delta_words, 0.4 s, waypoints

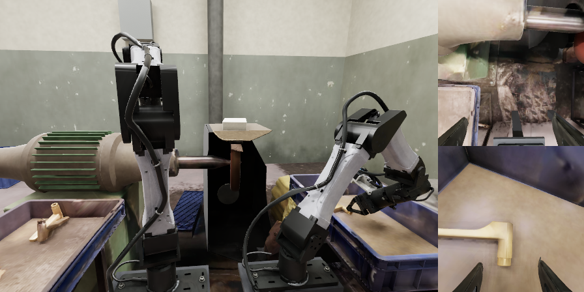R 496 390 715, -27 64 72, 89 -11 44, 59. L -197 121 670, -3 89 45, 100 -1 8, 92. Camera 787, 0 23 97, 100 0 0

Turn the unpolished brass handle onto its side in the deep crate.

R left 13 down 30 away 17 tipnear 1 cw 1 tipleft 4 close 1 L right 0
